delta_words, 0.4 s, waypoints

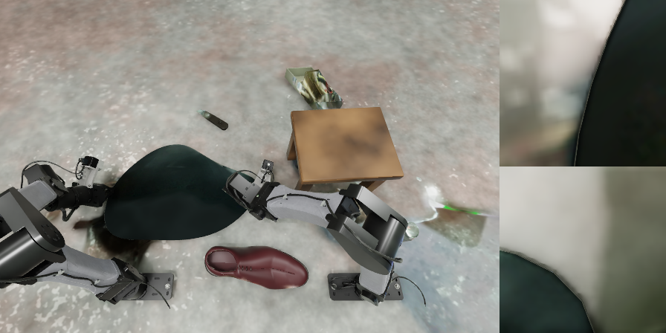R 19 797 289, -1 86 51, 95 17 -27, 15. L -466 792 291, 25 85 46, 97 -18 -19, 10. Camera 815, 0 90 43, 100 0 0

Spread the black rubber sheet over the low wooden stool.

R right 4 up 86 away 1 tipleft 1 close 15 L right 19 up 89 away 1 tipright 1 close 10
